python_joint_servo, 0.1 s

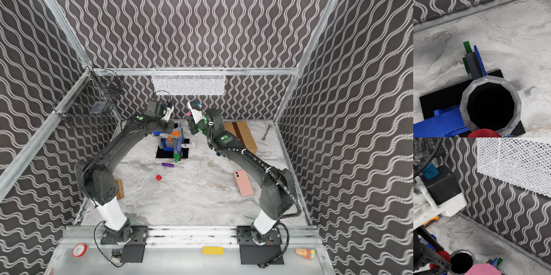R joints 35 97 84 2 -6 -1, 436 17 350, 75 64 -19, 65 -76 0, 22. L joints -22 105 102 -45 -1 -1, 465 125 249, 63 -21 -75, -33 -94 -1, 30. Camera -105 -61 883, 62 0 -79, 0 -100 1
right.servo_j([0.607, 1.686, 1.471, 0.030, -0.101, -0.022])
right.gripper.move(0.022)
left.servo_j([-0.380, 1.826, 1.777, -0.786, -0.025, -0.026])
left.gripper.move(0.030)

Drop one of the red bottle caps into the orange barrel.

right.gripper.move(0.011)
left.servo_j([-0.377, 1.847, 1.842, -0.770, 0.005, -0.003])
left.gripper.move(0.025)
